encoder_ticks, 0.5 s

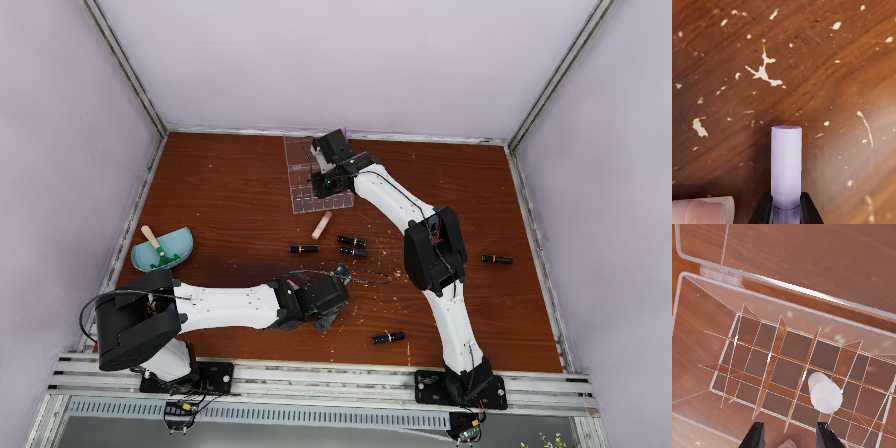R joints 36 132 118 -40 -3 6, 486 27 92, 43 35 -83, 49 -86 -11, 29. L joints -66 93 47 -20 -11 -25, 171 2 29, 35 -29 -89, -62 -78 1, 16. Camera -107 -17 898, 51 0 -86, 4 -100 2
2453,3555,3386,1588,2014,2120,29,1296,3107,2584,1825,1919,1762,16

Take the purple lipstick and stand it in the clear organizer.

2428,3565,3527,1275,1782,2093,29,1365,3020,2430,2153,1836,1715,11
